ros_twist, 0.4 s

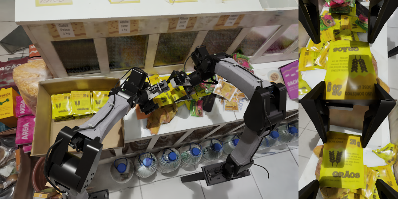R 364 -124 135, -7 76 -65, 97 20 13, 92. L 344 -43 126, 16 -70 -70, -98 -17 -6, 74. Camera 19 134 815, 42 -19 -89, -21 -97 11

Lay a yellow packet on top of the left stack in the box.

right_twist: {linear: {x: 0.026, y: -0.115, z: 0.029}, angular: {x: 0.05, y: -0.09, z: -1.14}}
right_gripper: {position: 0.092}
left_twist: {linear: {x: -0.046, y: 0.199, z: 0.160}, angular: {x: 0.06, y: -0.22, z: 1.26}}
left_gripper: {position: 0.070}
